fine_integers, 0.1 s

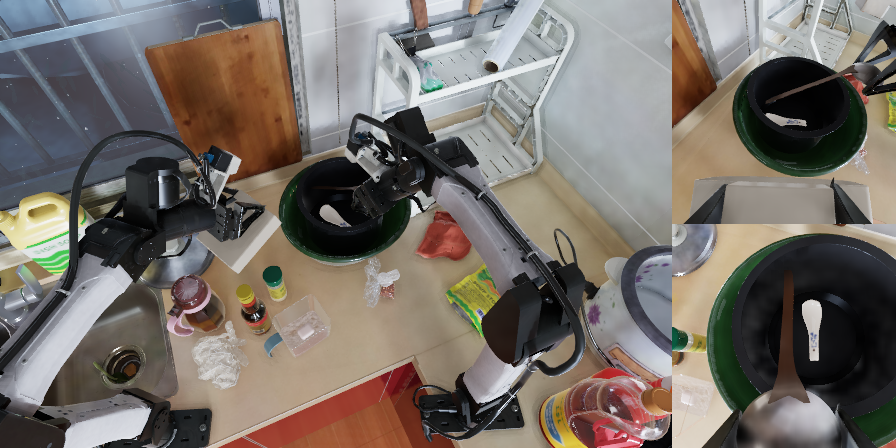R 371 -125 237, 35 45 -82, 68 -72 -10, 57. L 334 102 291, 58 -65 -50, -69 -71 13, 60. Camera -112 -47 875, 55 -2 -83, -5 -100 -1
37104,-12485,23690,-25605,-9697,-7357,5681,33408,10151,29099,22259,-8085,12103,6013

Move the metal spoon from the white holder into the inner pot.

37968,-12885,23763,-27680,-8120,-7190,4976,34420,10666,29877,24239,-4939,12417,4978
